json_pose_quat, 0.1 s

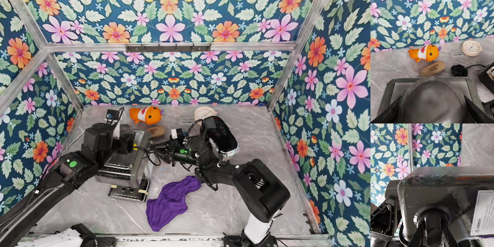R 305 58 224, 26 97 -3, -1 -3 -100, 21. L 326 164 306, 86 -14 -49, -18 -98 -3, 72. Camera -114 -62 904, 63 0 -78, -1 -100 -1
{"right": {"position": [0.305, 0.058, 0.224], "rotation": [0.690, -0.712, 0.093, -0.090], "gripper": 0.021}, "left": {"position": [0.326, 0.164, 0.306], "rotation": [0.034, 0.858, -0.085, 0.506], "gripper": 0.072}}

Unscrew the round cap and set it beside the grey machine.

{"right": {"position": [0.303, 0.059, 0.226], "rotation": [0.693, -0.711, 0.084, -0.084], "gripper": 0.000}, "left": {"position": [0.327, 0.166, 0.308], "rotation": [-0.021, 0.858, 0.034, 0.511], "gripper": 0.031}}
